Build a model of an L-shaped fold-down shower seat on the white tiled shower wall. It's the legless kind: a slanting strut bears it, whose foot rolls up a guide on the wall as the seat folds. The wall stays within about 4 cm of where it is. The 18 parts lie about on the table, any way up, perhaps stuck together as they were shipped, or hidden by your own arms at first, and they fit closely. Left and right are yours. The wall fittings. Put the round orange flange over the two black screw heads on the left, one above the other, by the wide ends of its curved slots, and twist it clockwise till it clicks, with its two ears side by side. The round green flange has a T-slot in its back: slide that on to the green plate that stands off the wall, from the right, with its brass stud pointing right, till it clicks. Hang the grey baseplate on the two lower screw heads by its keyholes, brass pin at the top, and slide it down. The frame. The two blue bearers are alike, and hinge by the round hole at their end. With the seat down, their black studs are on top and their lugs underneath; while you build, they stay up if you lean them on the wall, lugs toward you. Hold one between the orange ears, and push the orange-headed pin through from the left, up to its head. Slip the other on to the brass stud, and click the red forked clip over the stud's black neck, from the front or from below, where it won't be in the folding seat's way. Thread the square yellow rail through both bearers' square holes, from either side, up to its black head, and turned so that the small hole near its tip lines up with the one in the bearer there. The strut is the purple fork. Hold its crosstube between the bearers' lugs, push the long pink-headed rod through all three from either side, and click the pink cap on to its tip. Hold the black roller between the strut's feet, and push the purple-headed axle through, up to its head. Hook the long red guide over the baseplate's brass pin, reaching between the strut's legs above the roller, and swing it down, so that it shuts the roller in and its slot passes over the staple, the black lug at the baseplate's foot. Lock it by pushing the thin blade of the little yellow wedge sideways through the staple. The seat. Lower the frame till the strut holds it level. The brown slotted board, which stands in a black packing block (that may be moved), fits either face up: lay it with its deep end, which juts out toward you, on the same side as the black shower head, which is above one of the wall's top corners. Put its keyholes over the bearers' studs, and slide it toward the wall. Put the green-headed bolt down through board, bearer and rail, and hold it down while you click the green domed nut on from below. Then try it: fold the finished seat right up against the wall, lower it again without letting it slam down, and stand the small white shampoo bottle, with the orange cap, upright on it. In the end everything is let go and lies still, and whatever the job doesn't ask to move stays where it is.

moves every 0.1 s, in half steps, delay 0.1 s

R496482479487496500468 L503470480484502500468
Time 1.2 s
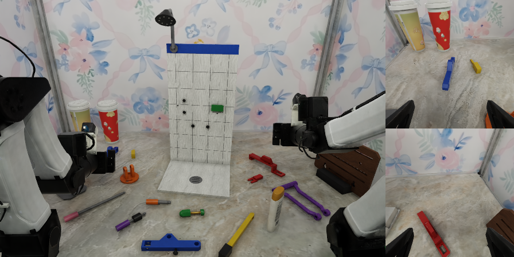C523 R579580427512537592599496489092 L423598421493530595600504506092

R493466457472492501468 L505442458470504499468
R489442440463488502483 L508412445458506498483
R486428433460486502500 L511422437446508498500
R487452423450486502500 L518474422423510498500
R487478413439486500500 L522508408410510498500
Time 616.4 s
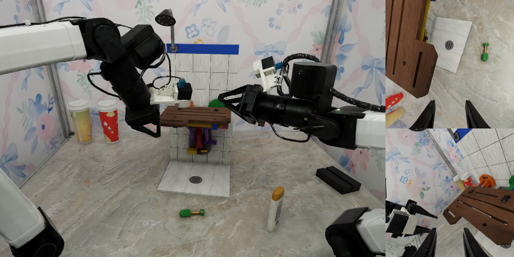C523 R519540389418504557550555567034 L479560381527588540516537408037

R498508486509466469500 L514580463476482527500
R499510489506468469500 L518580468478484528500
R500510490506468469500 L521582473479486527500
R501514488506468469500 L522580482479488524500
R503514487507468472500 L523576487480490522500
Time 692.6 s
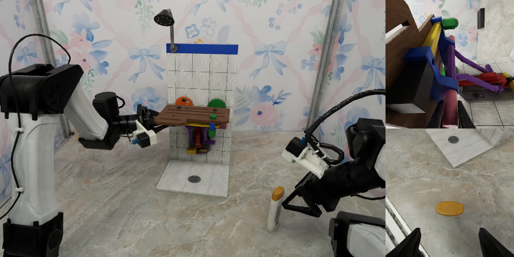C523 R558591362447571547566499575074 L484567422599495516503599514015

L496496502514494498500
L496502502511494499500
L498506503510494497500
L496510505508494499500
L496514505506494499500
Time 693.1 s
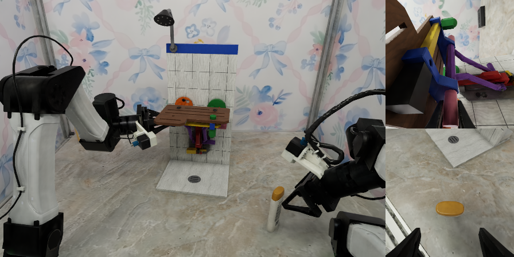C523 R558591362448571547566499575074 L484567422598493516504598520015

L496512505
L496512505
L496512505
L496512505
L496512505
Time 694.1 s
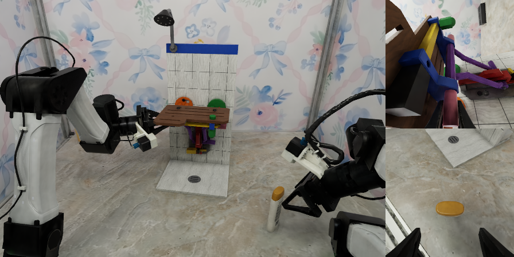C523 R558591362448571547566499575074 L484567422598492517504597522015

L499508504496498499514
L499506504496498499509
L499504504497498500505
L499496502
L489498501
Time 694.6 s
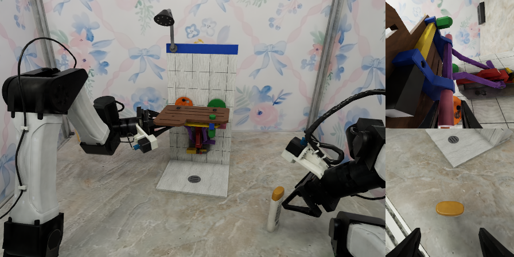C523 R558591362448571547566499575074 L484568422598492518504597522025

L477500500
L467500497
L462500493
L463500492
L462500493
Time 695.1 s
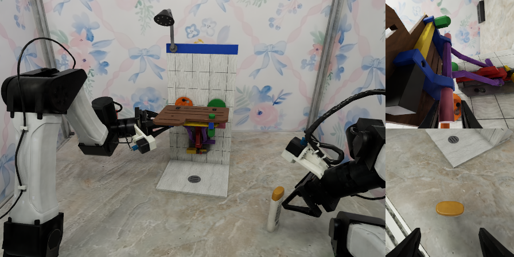C523 R558591362448571547566499575074 L481569422598492519504597523025

L465500490
L466500491494502501500
L466500491494502501500
L466500491494502501500
L465500493494502501500
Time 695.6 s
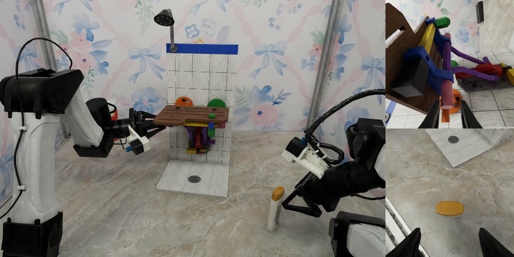C523 R558591362448571547566499575074 L478569421598492519503597523025

L469498494494502501500
L481490492
L493478489504506501500
L496476489506506499500
L497476490507506501500
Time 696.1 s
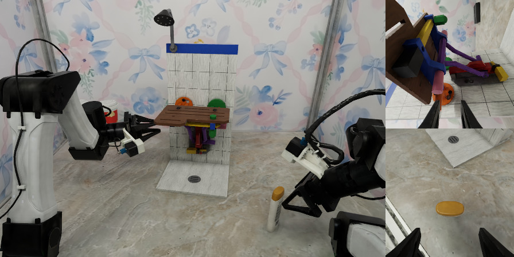C523 R558591362448571547566499575074 L474572421598494521503599516025

L496474492508504499500
L496474492508504499500
L497474495508502499500
L497478498508502499500
L498482499507500501500
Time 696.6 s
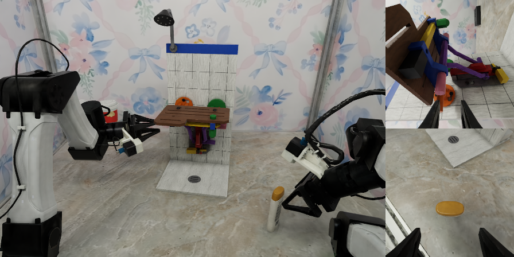C523 R558591362448571547566499575074 L474571420598493518503599517025

L500484500507500501500
L500488503
L500496503
hold
L500504503
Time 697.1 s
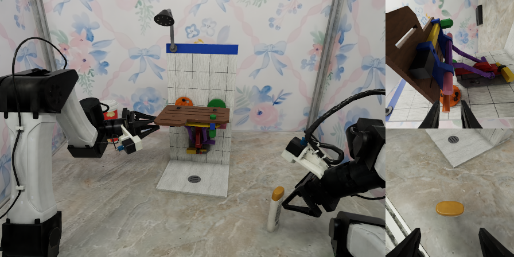C523 R558591362448571547566499575074 L474569420598493518504598520025

L500504503
hold
hold
hold
R489512507 L475494493498486499500
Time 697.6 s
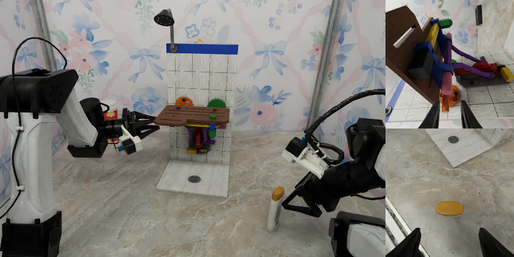C523 R558591362448571547566499575074 L474569420598493518503598520025

R479524514 L448486485498472499500
R476532521 L432480477498464499500
R485526532502510501500 L433478478500462500500
R496514540504518501500 L450486486498468499500
R498506539506516502500 L459498491496474499500
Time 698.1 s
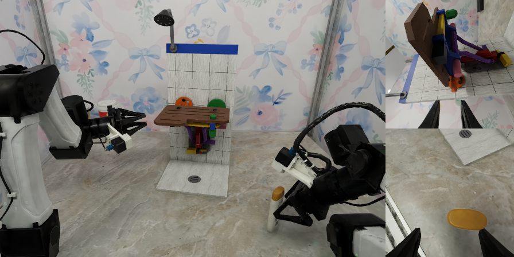C523 R553598362446573542562501578074 L462564416593493535499597523025

R495500532507512501500 L467506494494478498500
R496500528506510502500 L468506495494480498500
R497498523504508501500 L475506493494482498500
R498498522504506501500 L479504494496486499500
R496498518504504501500 L482504494496486499500
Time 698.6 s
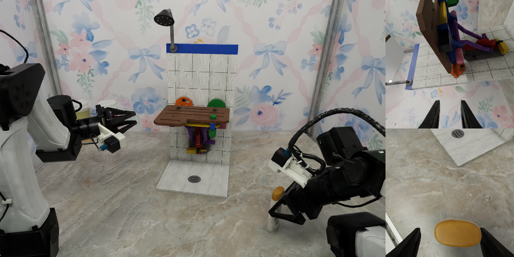C523 R552599365447572545565500576074 L457562415589493545497598522025

R495502516 L481506495496488499500
R497502513 L485508496494490498500
R496502515 L491510498494492498500
R496502515 L497512498494496498500
R494502513 L500510497
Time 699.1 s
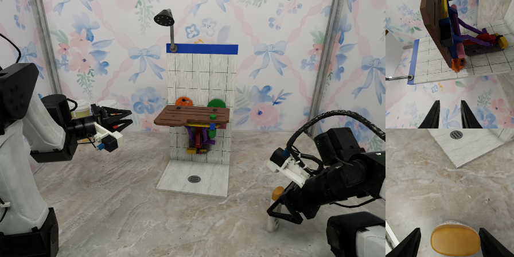C523 R551600366447571546565500576074 L454562415587493549496598521025

R496498512 L500510497
R499496512 L500510497
R500496510 L500508497
R500496510
R500496510
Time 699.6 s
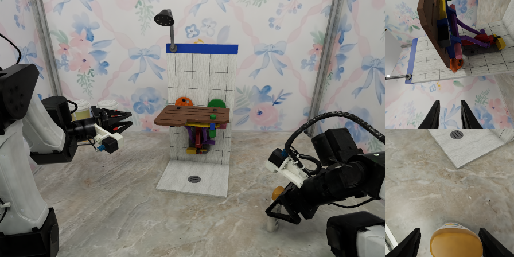C523 R551600367447571546565500576074 L454563414586494550496598519025

R499496507
R499496504
hold
hold
hold
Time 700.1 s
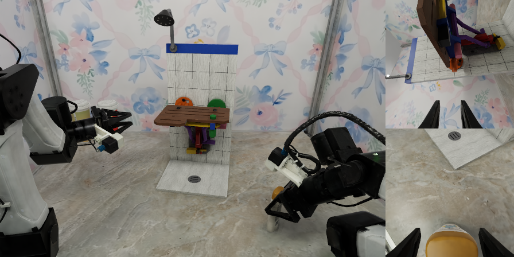C523 R551600368447571547566499575074 L454563414586494550496598519025

hold
R500500500500500500460
R500498500500500500460
R500498500500500500478
R500500500500500500492
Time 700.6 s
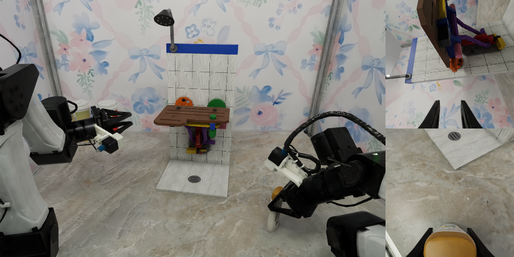C523 R551600368447571547566499575042 L454563414586493550496598519025

R500500500500500500492
R500500500500500500492
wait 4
R498470503
R495442503
R490402510
R485372516
R480366520
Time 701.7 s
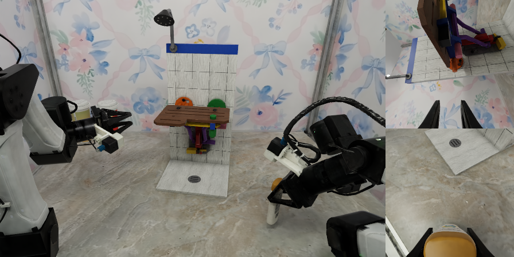C523 R549588369447571546565499576042 L454563414586493550496598519025

R478372521
R476380524497508500490
R476382527497510500490
R470384532498510499490
R466384537498510499490
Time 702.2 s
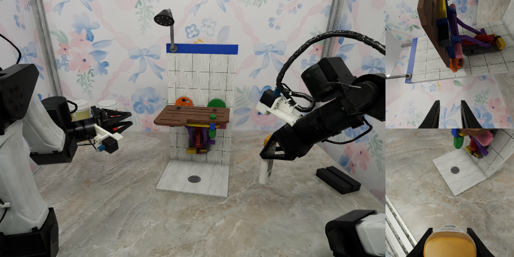C523 R542562374446571546564499577042 L454563414586493550496598519025

R461390543498510499490
R459394546500510500490
R455400551500508500490
R449402552500508500490
R443408557500508500490
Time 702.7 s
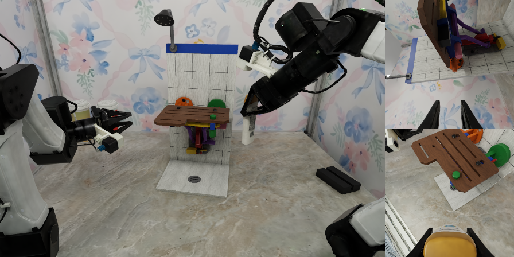C523 R530542385447572546565500576042 L454563414586493550496598519025

R437414560502508501490
R441438558500508500490
R447456555498506499490
R453468547498506499490
R450476550
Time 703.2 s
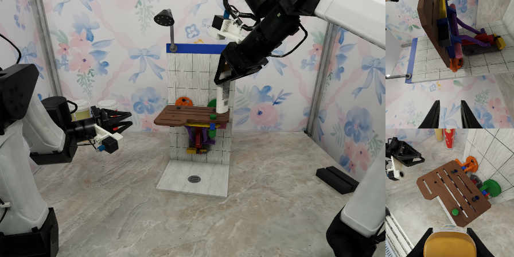C523 R516529398448572546567501575042 L454563414586493550496598519025

R448484550
R462490539
R466500534
R472502529
R471498531
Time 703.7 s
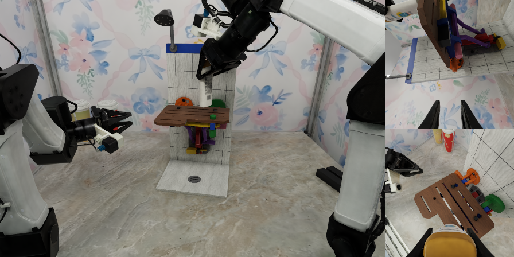C523 R507530405449573545567501574042 L454563414586493550496598519025

R477496526506504502490
R481496524506504502490
R483494522506504505490
R481494524506502505490
R480496525506502505490
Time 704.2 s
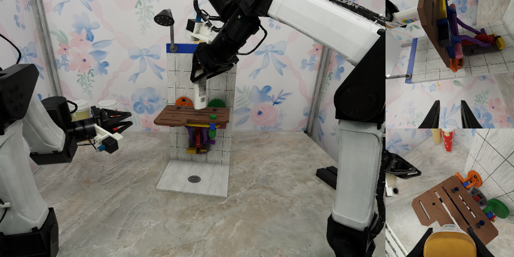C523 R503532408450574545568501573042 L454563414586493550496598519025

R481498524506502505490
R483496522506502505490
R481496521508502503490
R482500519506502502490
R486500517
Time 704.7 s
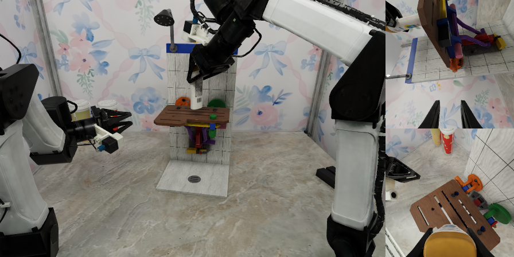C523 R501533410450573546568501573042 L454563414586493550496598519025

R490496515
R494492513505502504490
R496490512505502504490
R496492512505502504490
R496492512
R497492510
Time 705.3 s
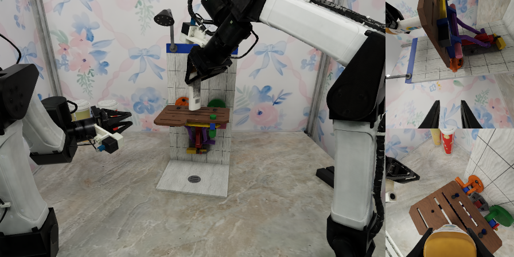C523 R500533411449572547568500573042 L454563414586493550496598519025

R498496509
R499498507
R500498503
hold
hold
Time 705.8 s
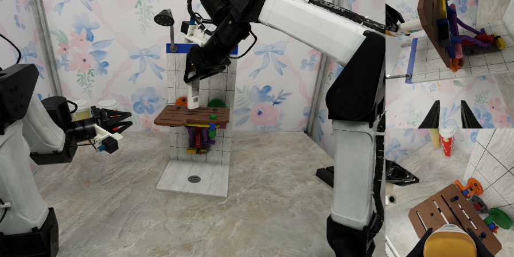C523 R499533412449571548569500573042 L454563414586493550496598519025

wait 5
R500508500
R500518500
R501524498
R504522495
R506508492
R508498493506500505490
R509498492505500504490
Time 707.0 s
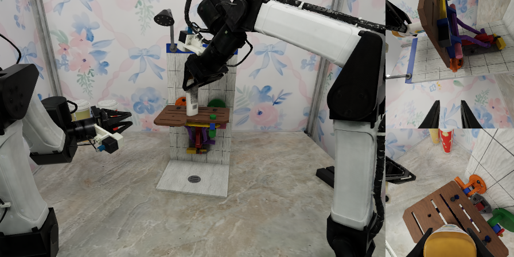C523 R499539413450573547569500573042 L454563414586493550496598519025

R508502493
R507506495
R506506492
R507506491
R507506491
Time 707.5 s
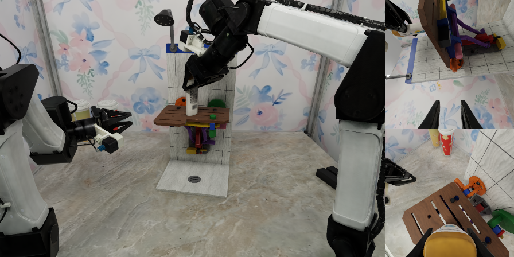C523 R498539413449571548569500573042 L454563414586493550496598519025

R509506492
R509506492
R509506492
R509506492
R506506492
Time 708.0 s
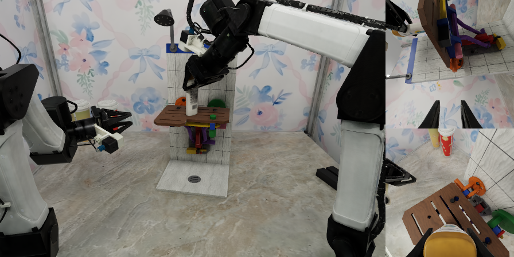C523 R499539413448570549569500573042 L454563414586493550496598519025

R505506494
R504504495
R504506495
R504504495
R504506495
R502506497
R501504498
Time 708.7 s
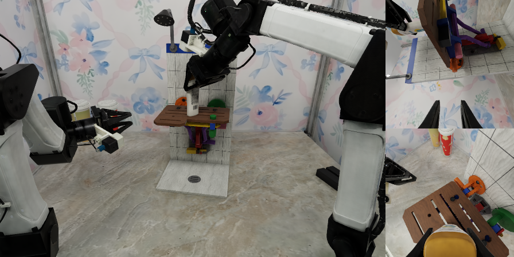C523 R499539412449571549569500573042 L454563414586493550496598519025

R501504498
R501504498
R501504498
R501504498
R501504498
R501504498
R501504498
R501504498
R501504498
R501504498
R501504498498500499531
R501504498498500499531
R499500502502500501520
R493490509506500505500
R491488511506500505500
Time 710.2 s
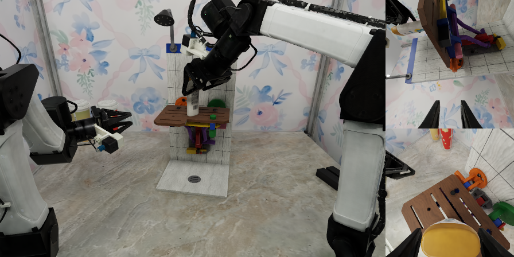C523 R501541411451574546569500573072 L454563414586493550496598519025

R490484510508500506500
R490484510508500506500
R492486507506500505500
R495492503
R497496500
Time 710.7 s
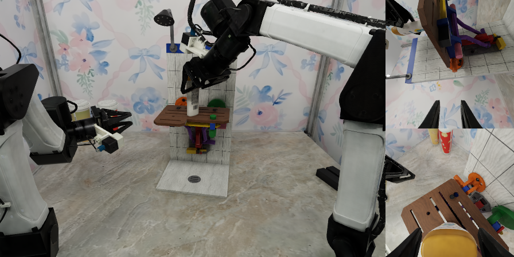C523 R500540412450571549569499572072 L454563414586493550496598519025

hold
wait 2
R513486490
R526472480
R544448463
R558422449
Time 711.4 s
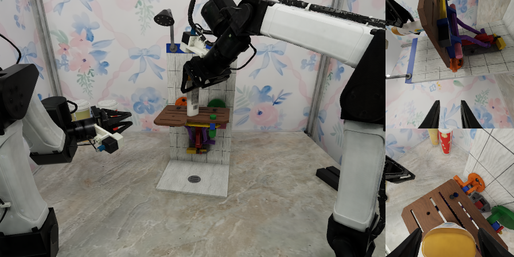C523 R501538411450572548569499572072 L454563414586493550496598519025

R567416441
R572430434
R565460439495500496500
R566486442492500494500
R565498447492500494500
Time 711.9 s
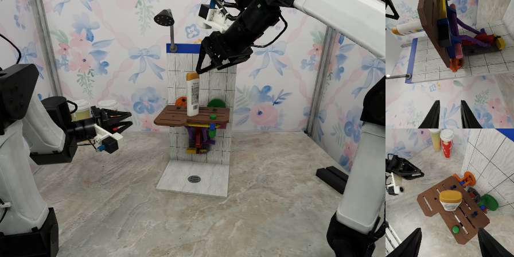C523 R512524400448569550569499573072 L454563414586493550496598519025

R565506447494500495500
R547510460494500495500
R536512467494498495500
R529514477494498495500
R529520477491498495500
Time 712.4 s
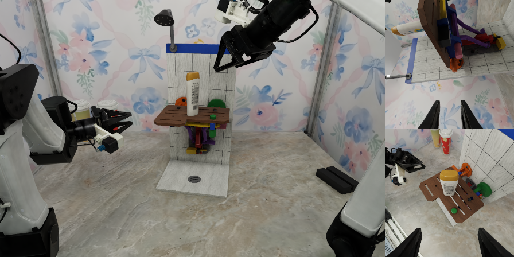C523 R521522392449569551569498572072 L454563414586493550496598519025

R527516475492498497500
R523510477494498498500
R520510480494498498500
R518512484494498498500
R518514484492498497500
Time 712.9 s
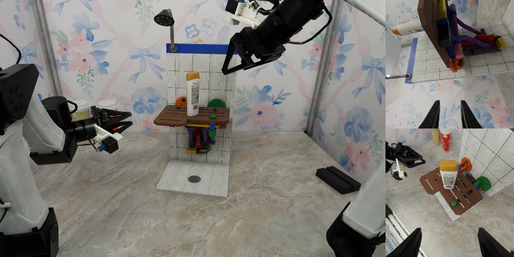C523 R525523389449569551569499572072 L454563414586493550496598519025

R518514484494498495500
R514512486495498496500
R510512490494500498500
R508512493494500498500
R505510497494500498500
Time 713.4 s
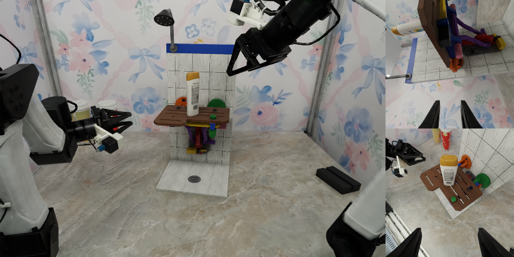C523 R526523387449569551569498572072 L454563414586493550496598519025

R504512498494500498500
R504512498494500498500
R504510498494500498500
R502506497
R500504497
hold
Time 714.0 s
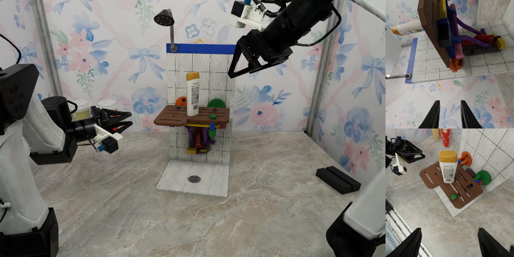C523 R527524386449571549569500572072 L454563414586493550496598519025

hold
hold
hold
hold
hold
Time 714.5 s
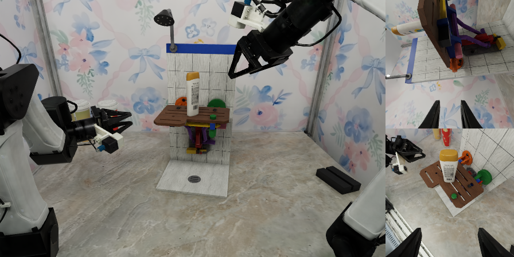C523 R527524386449571549569500572072 L454563414586493550496598519025

hold
hold
hold
hold
hold
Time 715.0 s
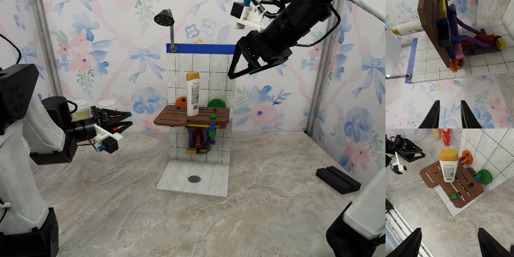C523 R527525386450571548569500572072 L454563414586493550496598519025

hold
hold
hold
hold
hold
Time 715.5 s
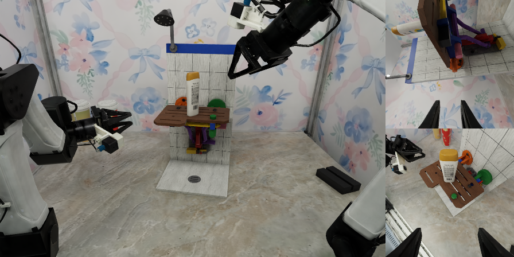C523 R527525386450571548569500572072 L454563414586493550496598519025

done
